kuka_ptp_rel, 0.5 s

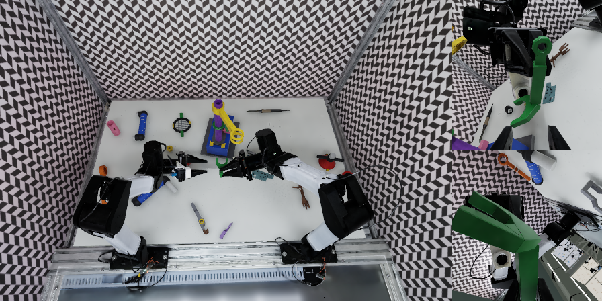R joints 26 94 53 1 -70 99, 255 -1 180, -19 95 -23, -70 -29 -65, 16. L joints -12 97 35 45 76 56, 286 73 162, 1 -100 -6, -77 3 -63, 34. Camera -92 19 943, 49 -3 -87, -3 -100 2

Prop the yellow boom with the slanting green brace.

R: PTP_REL {A1 0.00, A2 0.00, A3 0.00, A4 0.00, A5 0.00, A6 -0.28}
R: GRIP(0.0)
L: PTP_REL {A1 -1.07, A2 2.59, A3 1.72, A4 1.62, A5 1.47, A6 1.29}
L: GRIP(33.2)
